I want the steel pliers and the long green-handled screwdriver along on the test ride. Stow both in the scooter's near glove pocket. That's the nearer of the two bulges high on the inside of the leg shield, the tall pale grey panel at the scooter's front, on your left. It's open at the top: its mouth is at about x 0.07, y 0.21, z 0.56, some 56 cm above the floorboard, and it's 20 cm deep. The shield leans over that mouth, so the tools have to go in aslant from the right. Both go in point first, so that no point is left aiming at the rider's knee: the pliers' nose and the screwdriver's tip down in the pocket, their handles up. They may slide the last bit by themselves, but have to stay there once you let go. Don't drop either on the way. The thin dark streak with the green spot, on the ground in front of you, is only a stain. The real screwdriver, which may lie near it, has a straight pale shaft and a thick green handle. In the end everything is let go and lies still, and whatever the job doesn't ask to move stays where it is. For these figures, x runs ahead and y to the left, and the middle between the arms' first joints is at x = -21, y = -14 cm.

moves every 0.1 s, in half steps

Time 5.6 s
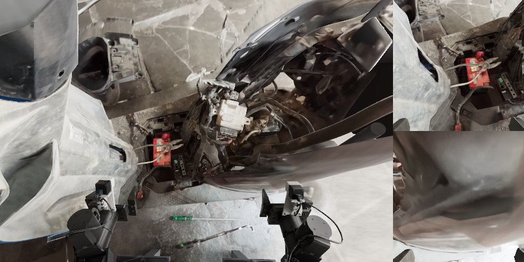C570 R564685268501558581600501498092 L439685271506556582600498494092

R487514480501496492461 L505518519491512507500
R474530458500494484461 L511534538482524513500
R461546450497488481479 L516546553475534521500
R459548451497484479500 L522546558474542524500
R463560464491484480500 L525538550478544527500
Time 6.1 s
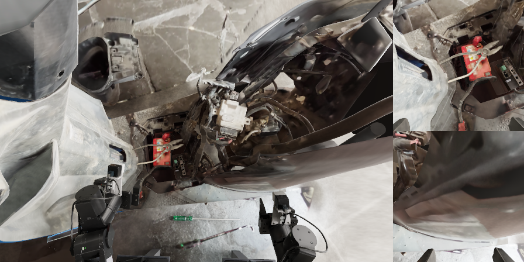C570 R557693261499559581600494506053 L441696279513570571598503480092

R464574472484484484500 L524530544482546528500
R463574478482482485500 L524530546482548528500
R464574481482482485500 L521536548479548529500
R464572481482480487500 L522542546478548529500
R462572482482480487500 L520542543478548529500
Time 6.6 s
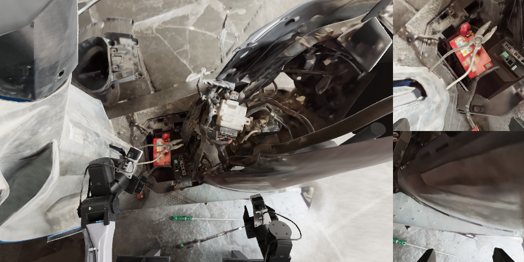C570 R547709257492570571597489522053 L445705290519581556587512453092

R462570482482478487500 L516544541478548529500
R462572484482478487500 L516546539478548529500
R462570486482478485500 L517550537476548529500
R461570488482478485500 L517550537474548528500
R461570490482478485500 L515552537474548528500
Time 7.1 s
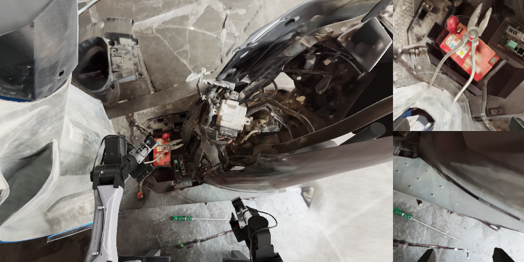C570 R538724252486581558591487540053 L449715302518590539568517429092

R463568492484480485500 L513556534474548528500
R463568492486480486500 L514558528472548528500
R461566490486480486500 L514560528472548528500
R461568488488480484500 L513556522472546526500
R459568488488480484500 L510554512474542524500
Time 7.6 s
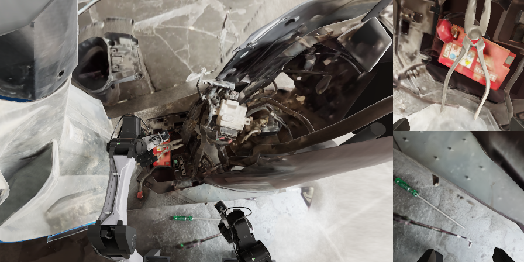C570 R530739248486590542580485558053 L452725313511596525544518412092

R463568489490482484500 L509548505474538522500
R463568489492484485500 L505534493480526515500
R464568487494484485500 L502520484482516510500
R463566489496484485500 L500512476485510506500
R463568489498484486500 L499508478487506504500
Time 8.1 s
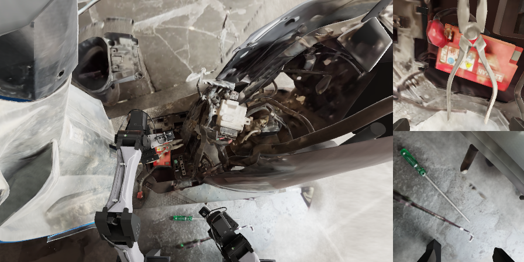C570 R523754243491595531567483572053 L452730315507598520532516407092

R461568490500484486500 L501508480488506502500
R461566490500484488500 L503508480488506502500
R456566494501482490500 L503508482490504501500
R454568497503482490500 L502508486492502501500
R452568497505480491500 L501506490494502501500
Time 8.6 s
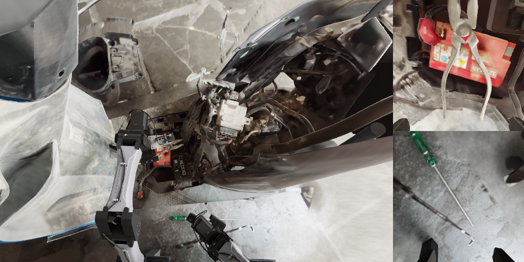C570 R514770238496597524551481584053 L452730313506599515530513405092

R450568499505478493500 L501504496
R445564502507478497500
R443562506508478499500
R433560512510474501500
R427560517510472503500
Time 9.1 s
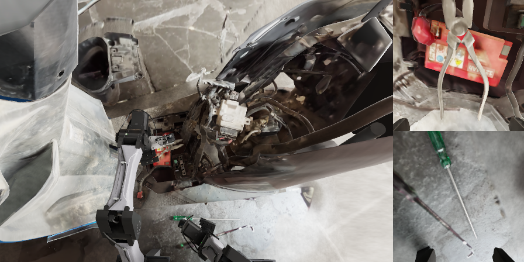C570 R507784235498597522538480590053 L452731313506599514529511405092

R429560518509472505500
R431562514507472505500
R436566509507470505500
R436568507505470505500
R443566504505472507500
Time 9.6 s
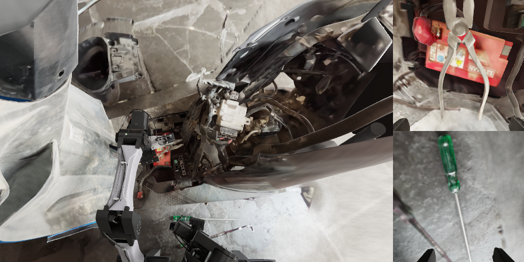C570 R496799236493597525521477595053 L452731313506599514529512405092

R449558503503474507500
R457550502501478506500
R464542499501480506500
R468536495499482506500
R475530490497484504500
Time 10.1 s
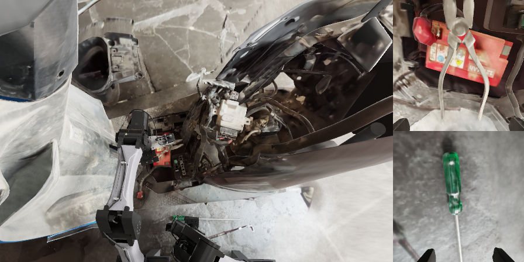C570 R491807238489596526513475596053 L452730313506599514529512405092

R481522491498486502500
R483520489498488502500
R488522488496490501500
R490526486496490501500
R490528488494490499500
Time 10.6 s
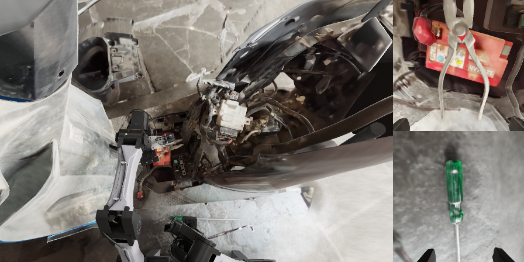C570 R488810238486595527508474596053 L452730313506599514529512405092

R490526488496490499500
R490520488496490501500
R496516487496492499500
R498512486494494499500
R500512486494494499500
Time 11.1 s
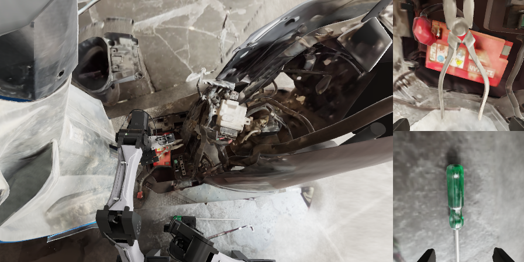C570 R487812238484595527506474596053 L452730313506599514529512405092

R500512486494494499500
R500512486494494497500
R502510488494496497500
R501506492
R503504494
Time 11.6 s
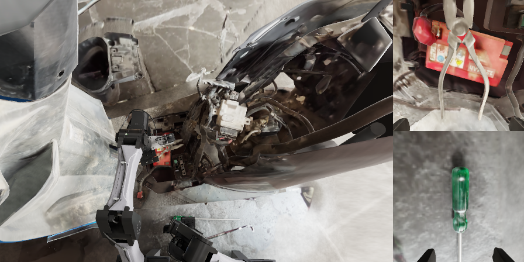C570 R486813237483595525504476597053 L452730313506599514529512405092

R507504495
R507504495
R507502497
R507502497
R504500499
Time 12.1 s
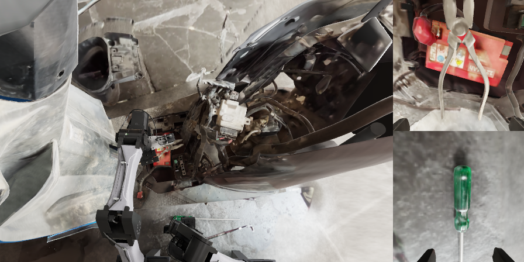C570 R486813237484596524504476597053 L452730313506599514529512405092

hold
hold
hold
hold
R487522508 L476514496498498502500
R476544515498502502500 L455528491493498503500
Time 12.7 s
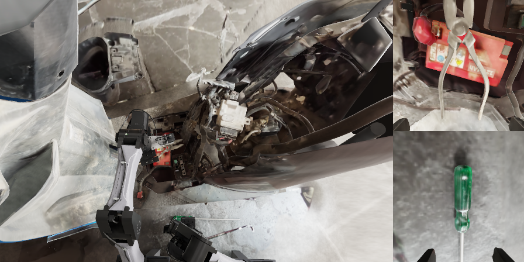C570 R485815237484596524504477597053 L452730313506599514529512405092

R469564520 L437544487492498503500
R471568520495502503500 L422558478487498504500
R477568521496502501500 L425574477483500504500
R479570521 L436578482483502504500
R485572522 L455592489484504502500
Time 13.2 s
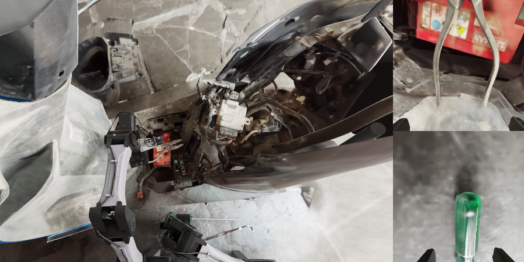C570 R479830240484596522503478598053 L440738311503600509532507405092

R493570521498502502500 L471596490484504500500
R500548516 L483578489488504500500
R502524512 L499566494491504493500
R501506510 L507556497496502489500
R501506510 L508550497496502487500
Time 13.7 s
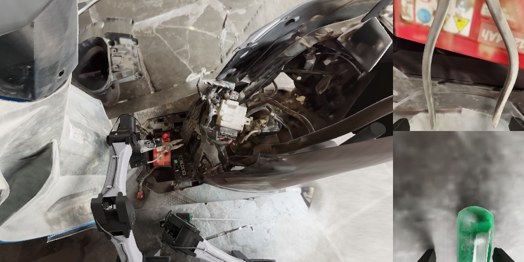C570 R479837241484597520503480598053 L438748311504600505530504405092

R500506512 L519546495494502483500
R500506512 L523540495497500481500
R500506512 L525536494497500481500
R500506512 L527534492497500481500
R500506512 L525532492496500483500
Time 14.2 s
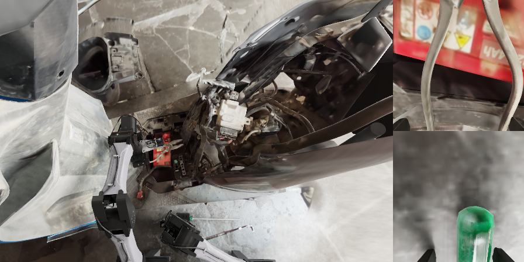C570 R479837241484597520503480598053 L440750313509599506530503405092

R500506512 L526530490494500483500
R500506512 L528530490494500483500
R501506510 L528530490494500483500
R501506510 L522530489494500485500
R500506512 L518530487494500487500
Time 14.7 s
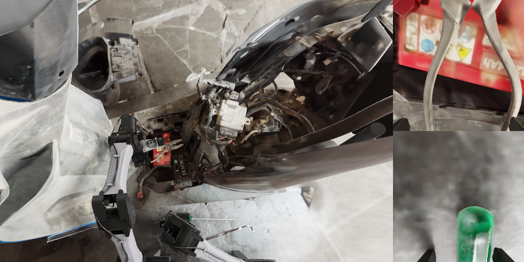C570 R479837241484597520503480598053 L443750314514599508530504405092

R500506512 L516530484494500489500
R500506512 L515530484491500491500
R500506512 L513530484491500491500
R500506512 L513530484491500491500
R500506512 L513528484493500493500
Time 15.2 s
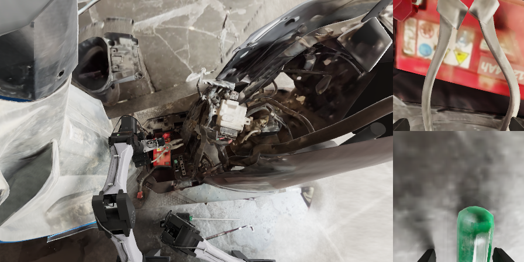C570 R479837241484597520503480598053 L444751313516598508530503405092

R501506510 L508526487493500495500
R501506510 L506524487492500497500
R500506512 L504522486492500497500
R500506512 L504522486492500497500
R500506512 L504522486492500497500
R500506512 L504522486492500497500
R500506512 L504522486492500497500
R500506512 L504522486492500497500
R500506512 L504522486492500497500
R500506512 L504522486492500499500
R501506510 L504522486492500499500
R500506512 L504522486492500499500
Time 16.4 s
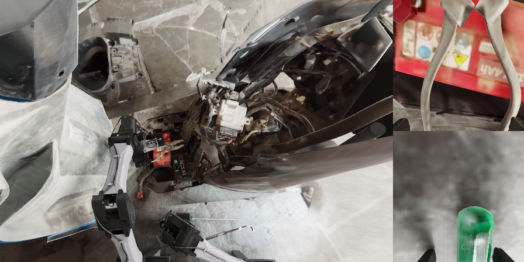C570 R479837241484597520503480598053 L444751313517598508530503405092

R500506512500504502460 L502516486492500499500
R500506512500504502460 L502510486492500499500
R503506508500504502466 L500506486492500499500
R503504507500502502475 L498500486492500499500
R503502507500502500475 L496494485492500499500
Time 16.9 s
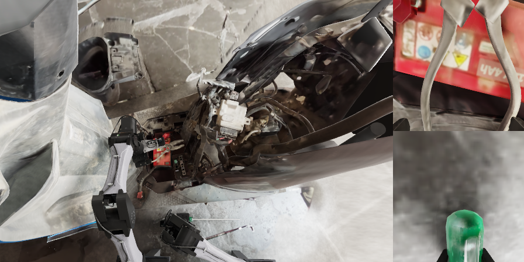C570 R478837241484597520503480598026 L444751313517598508530503405092

R503504507500502500475 L496490483492500499500
R503502507 L498490484492500499500
R503502507 L500490484492500499500
R503502507 L498490486492500499500
R503504507 L498490486492500499500
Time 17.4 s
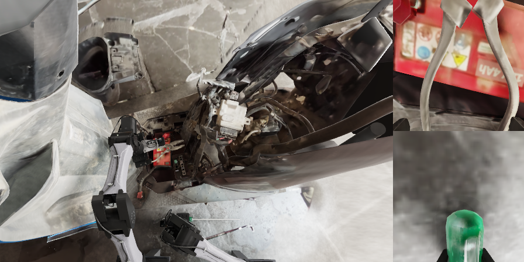C570 R478837241484597520503480598026 L444751313518598508530502405092

R503502507 L498492486492500499500
R503502507 L498494488494500499500
R503502507 L497490492
R503502507 L496488497
R503502507 L496488501
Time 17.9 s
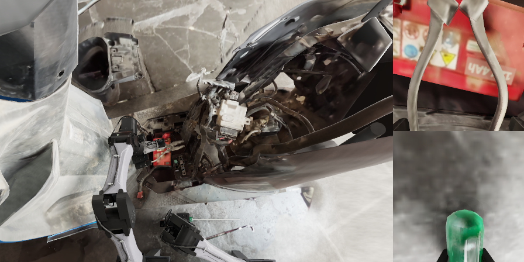C570 R478837241484597520504480598026 L444751311519598504530498405092

R503502507 L495490503
R503502507 L495494503
R503502507 L498496502
R503502507 L500496502
R503502507 L500496502
R503502507 L500496502
R503502507 L500496502
R503502507 L500496502
R503502507 L500496502
R503502507 L500496502
R503502507 L500496502
R503502507 L500496502
R503502507
R503502507
R502484502 L502500502
R500466500 L502504502
R501438492 L502508502
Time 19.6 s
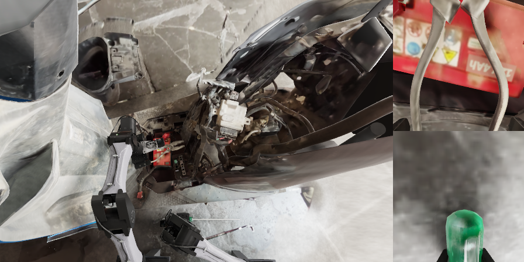C570 R479837241484597520503481598026 L444751311519598504530498405092

R496414489 L504512503
R482412495 L504512503
R469416502505504507490 L504514503
R470426498507504507490 L504516503
R482432487505502505490 L504516503
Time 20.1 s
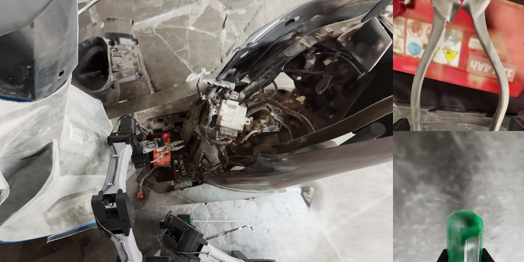C570 R480826239484597519504481598026 L444751311519598504530499405092

R488438486 L504518503
R491446491 L504518503
R484448498504504503490 L504518501
R482450499505504505490 L504518501
R482450497506504503490 L504520501
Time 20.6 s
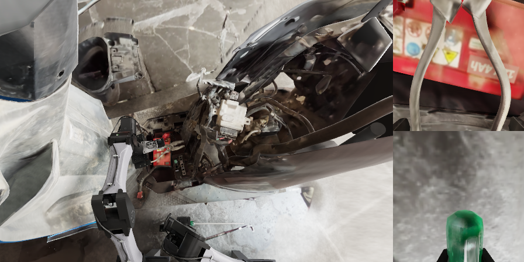C570 R480822236484597518503482598026 L444751311519598505530499405092

R486456496506504503490 L504514503
R486460498506504503490 L506514503
R488464502506504503490 L504516501
R487468504506504503490 L502516498
R485468506506502503490 L502510500
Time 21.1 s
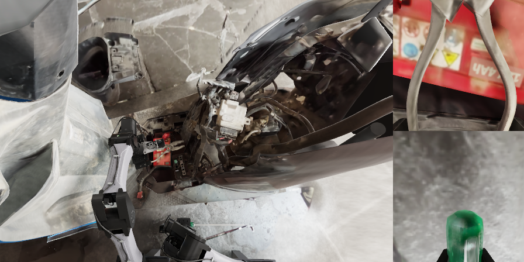C570 R480821235485597518504483598026 L444753311518598505530500405092

R485466506506502503490 L502508500
R485468506506502503490 L502508498
R485470508506502503490 L502508498
R489482506506502503490 L502508498
R499492504 L502506498
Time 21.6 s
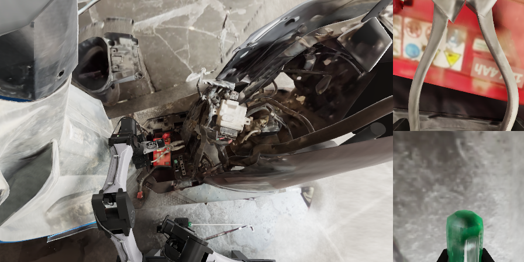C570 R478817236482597519505481598026 L444753312518598506530500405092

R508500501 L502506498
R504500503 L502506498
L502506498
R495500503 L502506498
R496500501 L502504498
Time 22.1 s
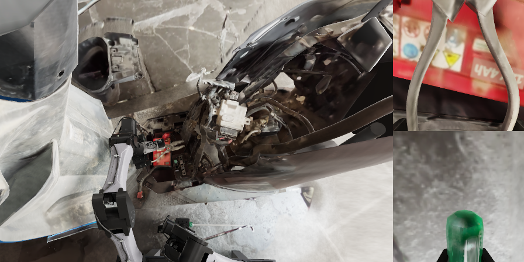C570 R479817236484597520505480598026 L444754312518598506530500405092

R496500501
hold
hold
R496500501
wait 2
L500500500500500500460
L498498500500500500460
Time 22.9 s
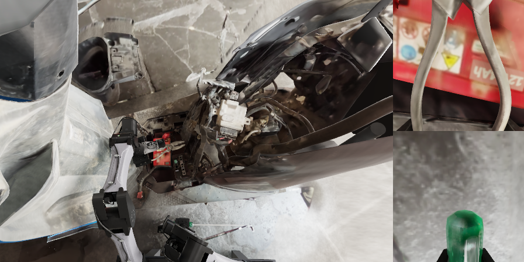C570 R479817236484597520505480598026 L444754312519598505530499405064

L500500500500500500460
L500500500500500500460
L500498500500500500460
L500498500500500500460
L500498500500500500460
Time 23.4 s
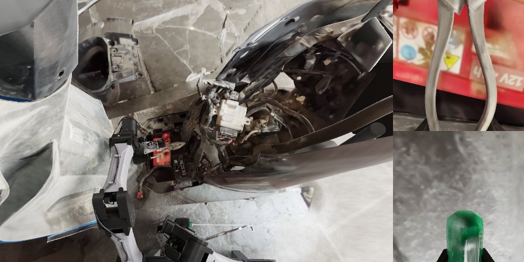C570 R479817236484597520505480598026 L444754312519598505530499405049

L500466498
L501434494
L502402486
L505378481506500501490
L508378473506500501490
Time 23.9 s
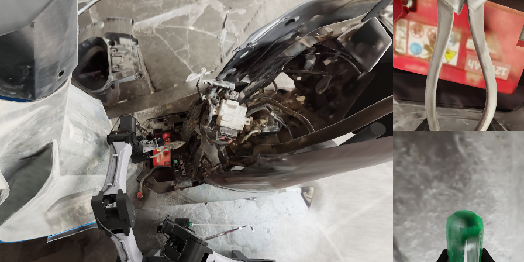C570 R479817236484597520505480598026 L444748310519598502530496405048

L509376469508500501490
L507394481512500502490
L504418488512498502490
L501438492510498501490
L499448496510500501490
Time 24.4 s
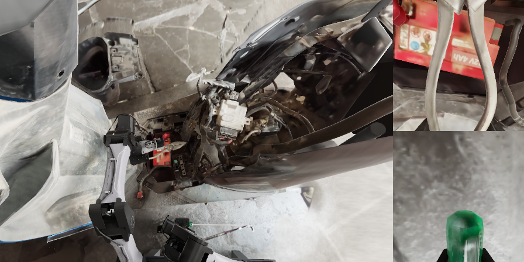C570 R479817236484597520505480598026 L446739307519598502530497405048

L498450498510500501490
L498450498510500501490
L498452500510500501490
L500460502510500501490
L499476504506500501490
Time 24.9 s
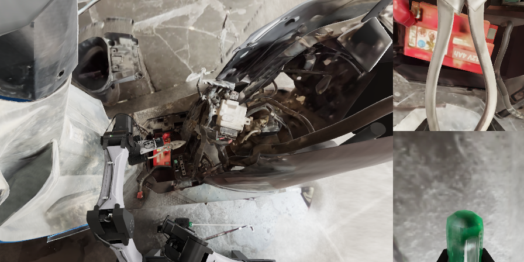C570 R479817236484597520505480598026 L446733307518598507530501405048

L500496502
L500508502
L500510502
L500510502
L500510502
L500510502
L500510502
L500510502
L500510502
L500510502
R514458490496494501490 L506484499507486495490
R526414478492486503490 L513458496516474488490
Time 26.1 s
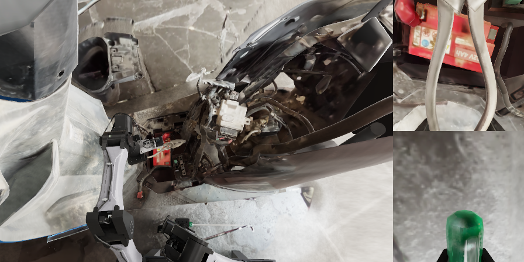C570 R479814235483597520504480598026 L445732307518598507533501406048

R530372472487484508490 L522432491523462483490
R524356471484480514490 L528404490533458479490
R518360476483484522490 L533384497542454476490
R524366473480488523490 L536384499545454472490
R522370473478490527490 L540392500543456470490
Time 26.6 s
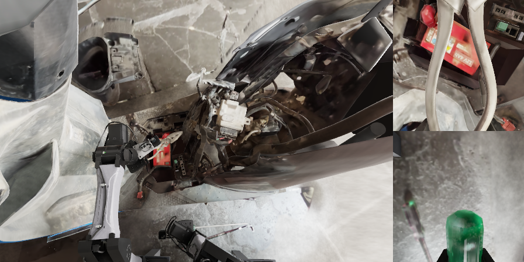C570 R482785233469594514500485599026 L449718301522595524557508418048

R514370476477494531490 L540400500541456468490
R502370484479496535490 L541402498541458466490
R498370486480498538490 L541398498544458464490
R498386488483498536490 L536402501543462466490
R500402488483498532490 L533408507543468470490
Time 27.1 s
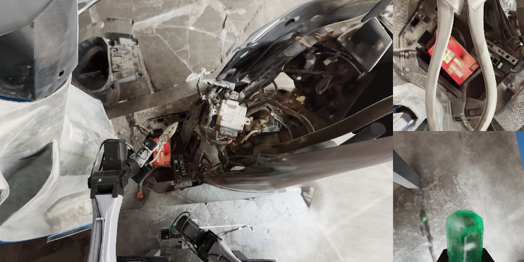C570 R480758234447584510504491599026 L455705295527586543577508437048

R498414490486498528490 L531414511541472472490
R498440490487498520490 L524432518536480477490
R491430495490498525490 L522432515536480477490
R485414504494500529490 L522426513540480478490
R482390512497502536490 L525416508542478476490
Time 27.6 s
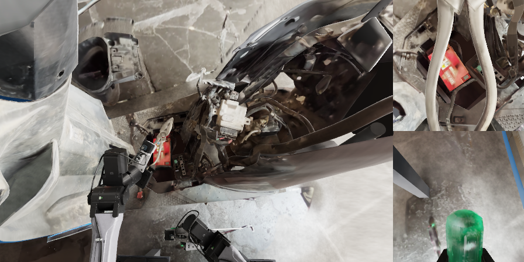C570 R482748233439579507506496600026 L459699292529580553586502450048

R478404513497502532490 L520420513541484480490
R478402511497502534490 L518416517543482480490
R485402508497502532490 L516418516544480478490
R488388510499502536490 L519416511544478476490
R484400510499500532490 L512420516541482482490
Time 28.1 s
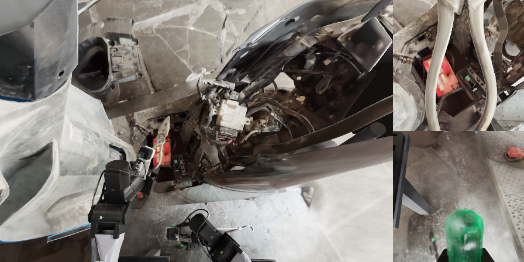C570 R481735235430571509509496599026 L462693288531573561591496458048

R484396510501498535490 L509412520545482482490
R489396506501498535490 L507410519545480480490
R493380507503500537490 L510408514546476478490
R489394506503498533490 L506412517545480482490
R489390504505496535490 L503406519547480481490
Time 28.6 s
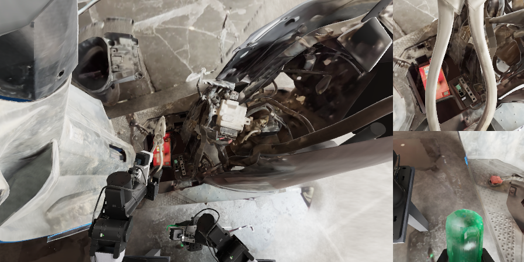C570 R481719237420559512512496599026 L466686285532563570594489468048

R495390503507496535490 L503404519548478479490
R499376504509496538490 L506400515548476475490
R496388501509496534490 L504406517547480481490
R496384501511494534490 L500398516548478479490
R500386498511494534490 L498396516550478477490
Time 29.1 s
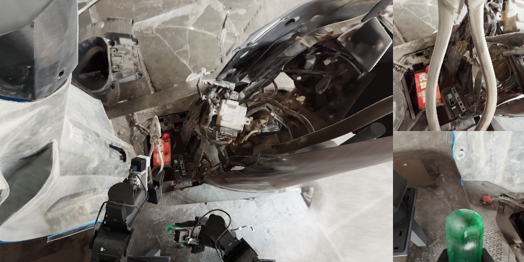C570 R482706238414549515514495599026 L468680283531555578595481475048

R506372499515494537490 L500390512550476473490
R502386498515492533490 L498398514548480477490
R505368495521490535490 L499382510553476471490
R507354493524490540490 L499372508556472464490
R511338494528490543490 L500358500559470456490
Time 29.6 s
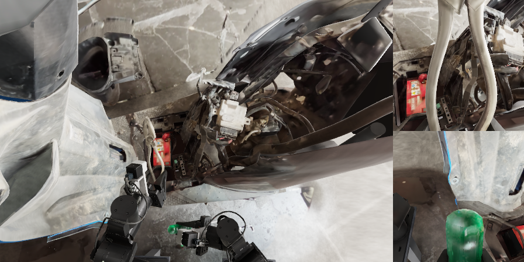C570 R484690240408535518515490598026 L471672281530543585594470482048

R511332492532488543490 L496344497562468451490
R507348491533488539490 L490336497562466447490
R505364491533488535490 L486334496563466443490
R504388488528488528490 L481332491561466440490
R504408488525490524490 L477354495554472451490
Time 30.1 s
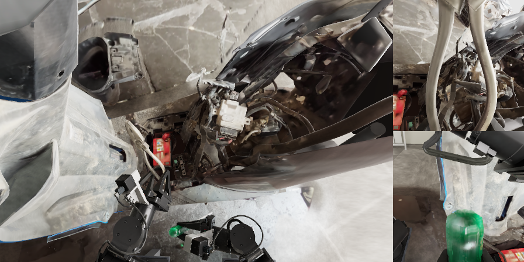C570 R486674240404521518515483597026 L475658279527524593586450488048

R504418488523492522490 L473348490554472449490
R503432490522492517490 L470338483555472445490
R503436490520494517490 L474346482553478453490
R503436492520494517490 L470358483550482463490
R503438492520494517490 L466352481551480457490
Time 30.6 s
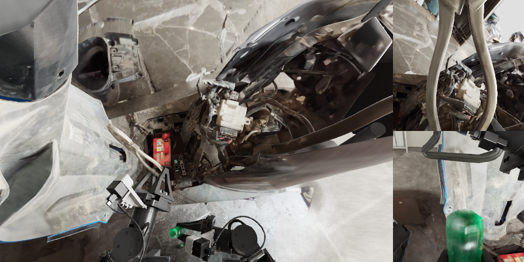C570 R486672240403519517514482597026 L475649278521512597578438491048

R503438492520494517490 L468340473552478447490
R503440492520494515490 L472348474549482453490
R503446492518496515490 L468340471552480447490
R501458494515496510490 L464342472549478441490
R501476496511498508490 L466338469548478434490
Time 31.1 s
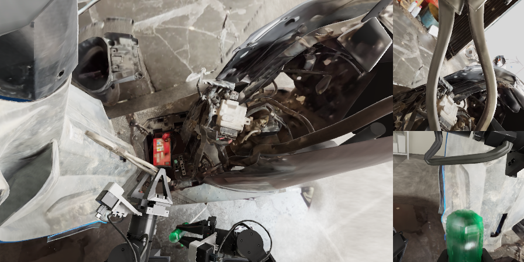C570 R486666239402512516513477596026 L475637276517499598566426488048

R500490502506500503490 L466360473544482446490
L460364470543480442490
R499506504 L458364470539480439490
R499506504 L463356466541482431490
R500506502 L459352464541482427490
